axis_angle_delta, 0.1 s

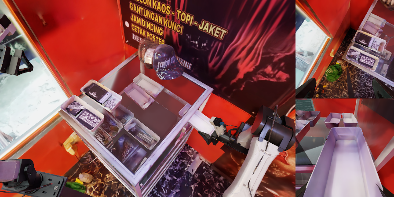R 414 -319 85, 52 79 -33, 85 -53 6, 84. L 271 352 546, 48 -1 -88, -2 -100 1, 92. Camera -22 -103 928, 55 10 -83, 19 -98 0

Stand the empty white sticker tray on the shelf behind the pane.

right position: 3.7 5.2 -3.6; rotation: 0.30 0.87 0.39 5.3; gripper: 7.3
left position: 0.0 0.0 0.0; rotation: -0.53 0.83 -0.20 0.1; gripper: 9.2
